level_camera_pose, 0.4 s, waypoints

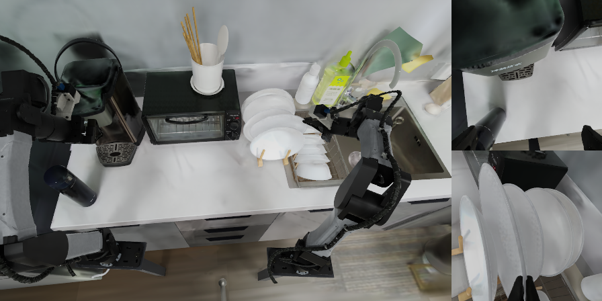R 294 643 505, -73 44 52, 37 -38 85, 5. L -382 551 377, 4 88 47, 100 -2 -3, 93. Camera 863, 2 86 51, 100 -3 0
R573661376427544552537462585005 L405638344504588547600498497093

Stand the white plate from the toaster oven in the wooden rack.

R573670377428550548537469588000
